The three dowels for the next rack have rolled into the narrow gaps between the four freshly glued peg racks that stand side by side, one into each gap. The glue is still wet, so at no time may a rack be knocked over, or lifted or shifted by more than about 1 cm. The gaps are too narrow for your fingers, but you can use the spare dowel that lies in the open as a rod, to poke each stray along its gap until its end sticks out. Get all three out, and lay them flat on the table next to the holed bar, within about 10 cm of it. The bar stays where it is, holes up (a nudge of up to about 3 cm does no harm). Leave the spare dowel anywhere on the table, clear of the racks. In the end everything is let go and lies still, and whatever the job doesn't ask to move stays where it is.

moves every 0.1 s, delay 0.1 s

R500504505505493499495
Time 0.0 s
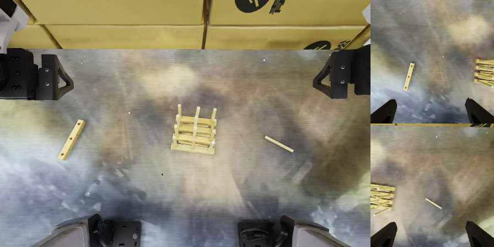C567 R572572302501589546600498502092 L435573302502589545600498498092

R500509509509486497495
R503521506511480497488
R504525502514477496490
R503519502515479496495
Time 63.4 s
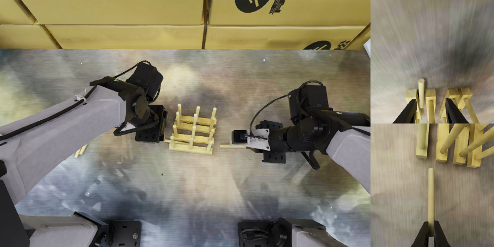C567 R545632289462591517504484599008 L483636301524597506512491599039

L498513494497500502500
L498514494496500502500
L499513494496500502500
L500512494496501502500
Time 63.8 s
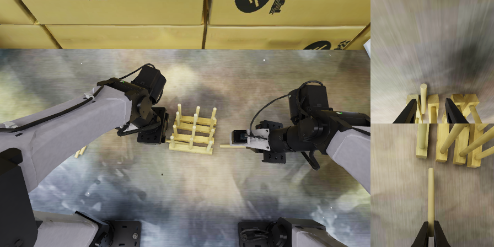C567 R545632289462591517504484599008 L483639300523597502512495599039

L500508495
L499504497
L499502498
L499502498
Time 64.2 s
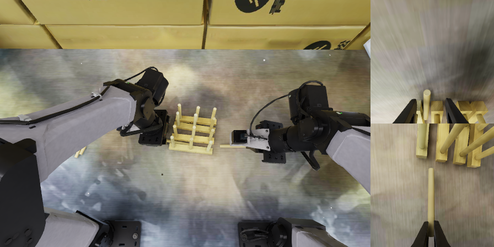C567 R545632289462591517504484599008 L484641299522598499513498599039

L499502498
L499502498
L499502498
L498502498
L498502498
L498502498
L498502498
L498502498
L498502498
L498502497
L498502497
L498501497
L499501498
L499501498
L499500498
L499501499
L499500499
L499501499
L499501498
L499501498
L499501498
L498503496498500501500
L498505494497500501500
L498506494496500501500
L498506494496500501500
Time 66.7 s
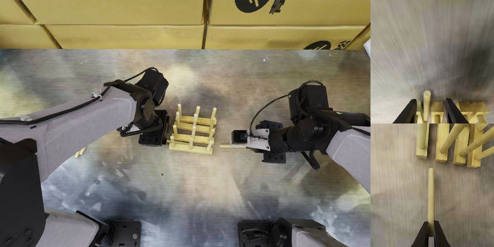C567 R545632289462591516504484599008 L483641298522598499513498599039

L499505494497500501500
L499502495
L499502495
L499502495
L499502495
L499502495
L499502495
L499501496
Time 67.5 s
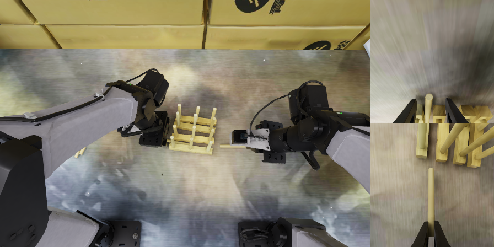C567 R545632289462591516504484599008 L483642298521598498513499599039

L499501497
L499501497
L499501497
L499501497
L499500498
L499500498
L499500498
L499500498
L499500498
L499500498
L499500498
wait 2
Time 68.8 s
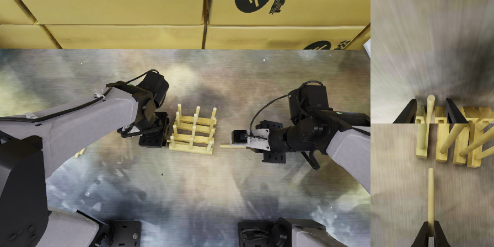C567 R545632289462591516504484599008 L483643297521598497513500599039

hold
hold
hold
hold
R502499504498499507492 L499501500499499500490
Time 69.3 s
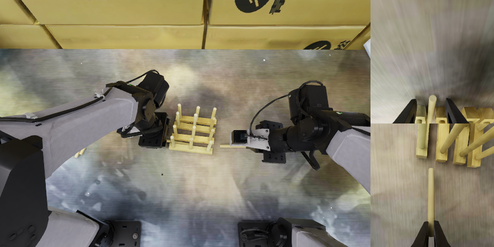C567 R545632289462591516504484599008 L483643297521598496513501599039

R504499508496497513492 L498502500499499500490
R513500516495499520492 L496502501499498500474
R519495526497501524492 L494502502499497500479
R514491525501501520492 L493502503500497500489
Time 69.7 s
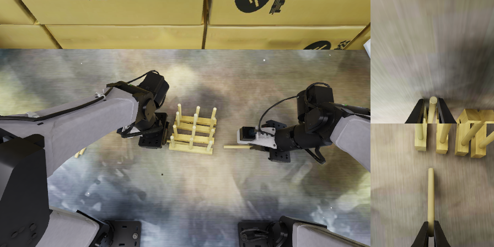C567 R550635291454588510509493599008 L483643297520598496513502599015

R515492524502502519492 L495502502500498500491
R516493523501504519492 L497502501500499500492
R518495523500506519492 L498502500500500500493
R521503523500507517492 L495504497499501500493
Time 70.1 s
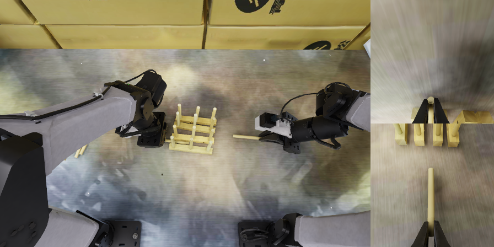C567 R559637298441580512516497599008 L482643297520598496511502599008

R518508521501506515492 L493507493498503501493
R510516515501504510492 L488500495501503500493
R503520510502502506492 L484493498504503499493
R498512508504501503514 L476491499506503500493
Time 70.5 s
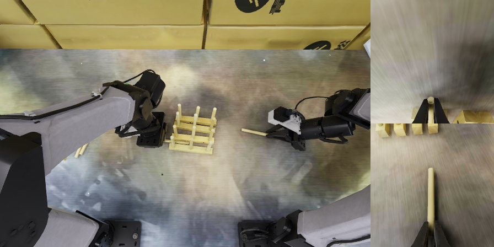C567 R565641302434574514523503597008 L482643297522598496512502599008

R497508506504500502506 L473489502507503500493
R498507503501500501516 L471486505509503500493
R497507499499500501508 L469483507511504500493
R498495496495500496506 L464481507513505500493
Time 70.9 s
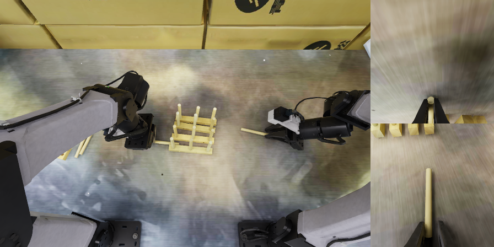C567 R565643303432572517524500597022 L473642296522597498510499599008

R499483493490500492500 L460480507513506501493
R501470494491500484500 L464478507512512500493
R501456498493499479500 L470477507510519500493
R501456503498499482500 L479486503505526499493
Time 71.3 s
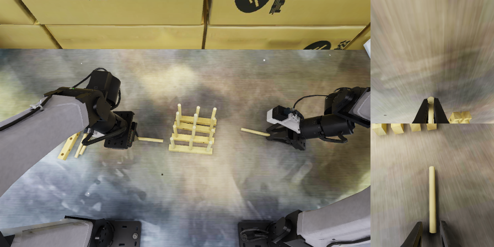C567 R565641302437576513525504597025 L462638297523597506510492599008

R501465502500500487500 L485492503502530499493
R501482498498502494500 L489493507501532498493
R499490497497501497500 L490494507501533498493
R498492499 L487492506501533500493
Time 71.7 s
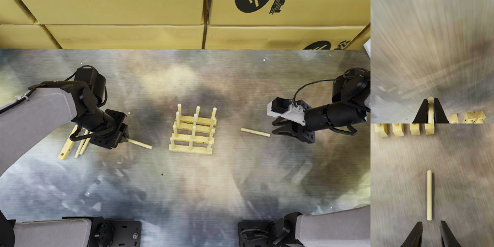C567 R566631303449585513524499597025 L454638296523597498535494593008

R498491501 L483491507502533501493
R497491502 L482492506502533502493
R497491502 L482493506501533501493
R497491502 L482494505501533502493
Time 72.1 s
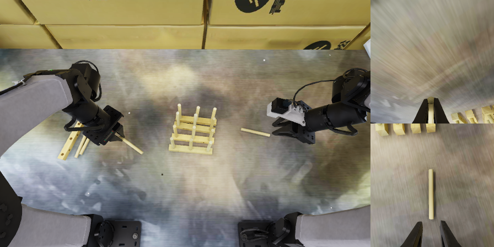C567 R566632302450586512524500597025 L450637297523597490560494580008

R497490502 L481494506501533502493
R497490502 L480494505501533503493
R498491503 L480493505501533503493
R499491504 L480494505501532503493
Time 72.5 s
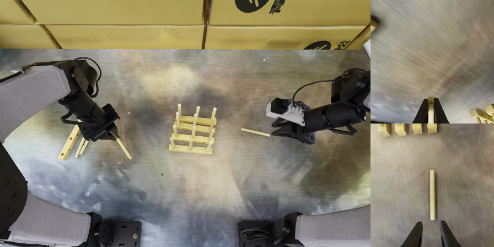C567 R566632302449586511524502597025 L446637298519597483580495560008

R499491504 L480494506501532503493
R499491504 L479494506501532503493
R499491504 L479494506501533503493
R499491504 L478494506501533503493
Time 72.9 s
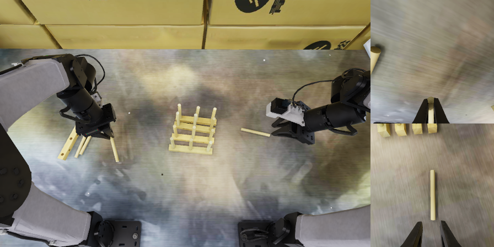C567 R566632302449586511524502597025 L442637299513597479594495535008

R499491504 L478494507501533503493
R500492504 L478495507501532504493
R500494502 L478495507501532504493
R500498500 L479495508501532504493
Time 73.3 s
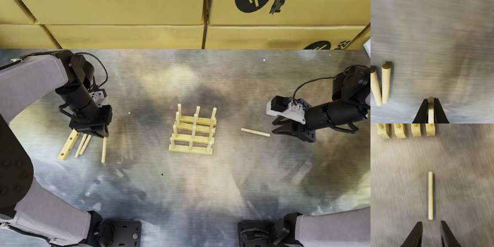C567 R566630303450586512524500597025 L437637299505597476600496507008

L479494510502531504493
L478502513504527504493
L478510515505523504493
L480518515505515503493
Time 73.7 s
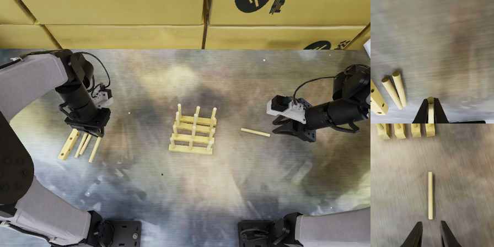C567 R566629303450586512524500597025 L434637299498597476599497483008

L482525513505508503493
L487521508503504502506
L490515506503503502500
L493507507503503503514
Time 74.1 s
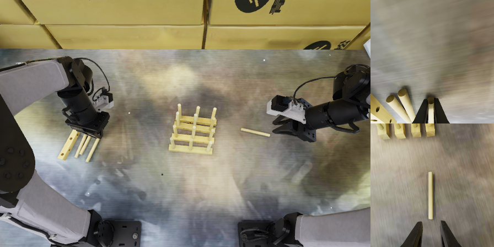C567 R566629303450586512524500597025 L430643300496597476597498475008

L493505506503502503510
L494498502500502502507
L497492498497502500500
L498479497
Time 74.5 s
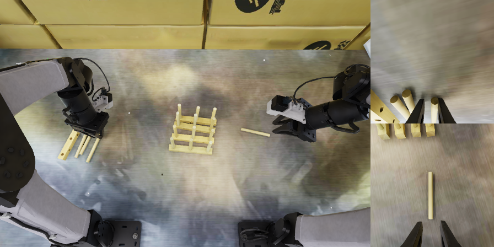C567 R566629303450586512524500597025 L429643301494597477597500474019

L498470497499502500500
L498465500
L498465501503502500500
L498465506505502500500
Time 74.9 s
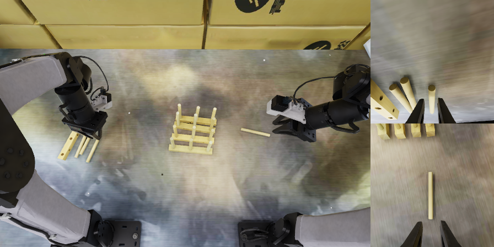C567 R566629303450586512524500597025 L429639299495596472597498474019

L498468510506502501500
L499472511506502500500
L499475511506501500500
L499476510506501500500
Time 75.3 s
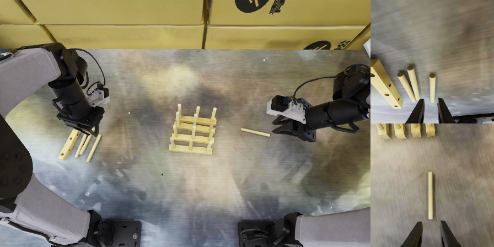C567 R566629303450586512524500597025 L429634300495596473596498474019

L500477511506501500500
L500479510506502501500
L501481509506501500500
L503483508506501500500
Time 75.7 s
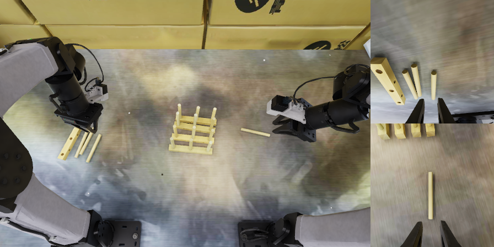C567 R566629303450586512524500597025 L429632301495596474596498474019

L503483508506501500500
L502483509506501500500
L502483509506501500500
L502484509506501500500
L502485508506501500500
